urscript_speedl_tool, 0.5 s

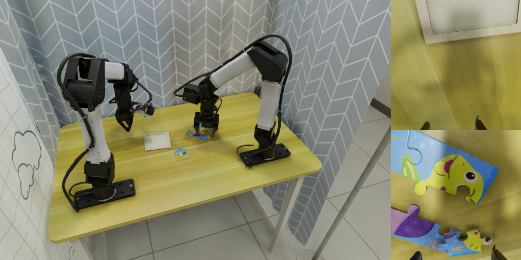R 42 726 873, -3 100 1, 99 3 -11, 55. L -280 675 864, -1 100 -2, 6 -2 -100, 36. Camera 752, 0 63 78, 100 0 0

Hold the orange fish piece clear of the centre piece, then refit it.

speedl(in_tool([0.000, 0.007, 0.009, -0.01, 0.01, -0.27]), a=5) # right
rq_move(104) # right
speedl(in_tool([0.000, 0.000, 0.000, 0.00, 0.00, 0.00]), a=5) # left
rq_move(158) # left
